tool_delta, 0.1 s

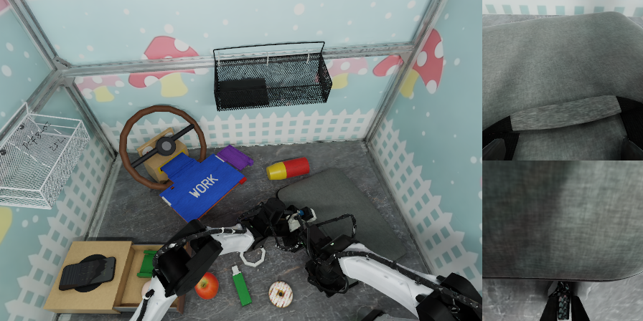R 211 844 213, 1 100 -2, 49 -3 -87, 8. L 196 817 376, 89 43 16, 16 3 -99, 91. Camera 861, -3 77 64, 100 3 0

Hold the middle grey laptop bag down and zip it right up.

R499519502497499498492 L485502504499497499501
